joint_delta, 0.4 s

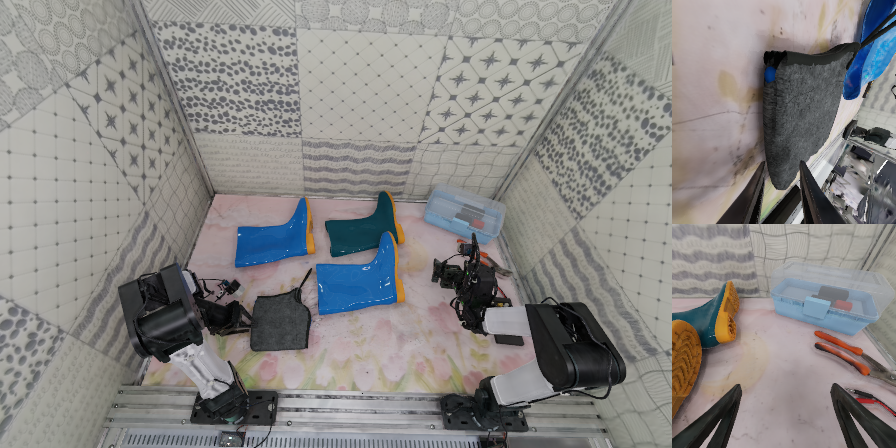R joints 5 88 22 43 6 3, 389 -294 95, 91 -4 -40, -4 -100 1, 92. L joints 32 101 45 -59 36 35, 193 312 34, 3 -70 -72, 8 -71 70, 34. Camera -114 93 874, 64 -2 -77, 2 -100 4

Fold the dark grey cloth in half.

L488488483535514479490
